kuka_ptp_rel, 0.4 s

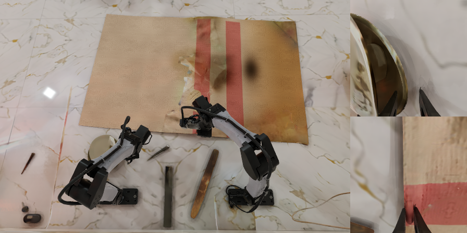R joints 32 111 78 -54 -9 -52, 297 -86 47, -3 18 -98, 99 -9 -5, 10. L joints -28 88 42 -57 -24 -37, 189 283 32, 3 45 -89, 13 -89 -44, 27. Camera -8 6 1112, 34 3 -94, 0 -100 -3

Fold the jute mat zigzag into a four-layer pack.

R: PTP_REL {A1 -6.55, A2 -6.70, A3 -2.59, A4 -0.29, A5 -9.34, A6 -4.84}
R: GRIP(0.0)
L: PTP_REL {A1 0.07, A2 -2.40, A3 6.22, A4 -8.01, A5 0.94, A6 0.22}
L: GRIP(27.5)
